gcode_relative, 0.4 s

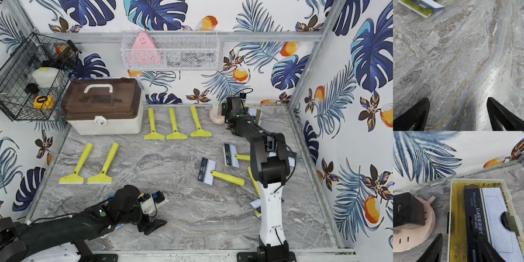R 605 -274 78, 73 -27 -63, -33 -94 3, 46. L 162 67 36, 25 -69 -68, -91 -40 7, 77. Camera -128 -61 883, 62 -1 -78, -1 -100 0

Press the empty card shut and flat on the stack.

T1 G91 G1 X-24.9 Y4.1 Z28.7 A-0.2 B0.0 C3.2 S46.3
T2 G91 G1 X-8.4 Y-13.5 Z-9.4 A-0.3 B-0.3 C-2.5 S78.3
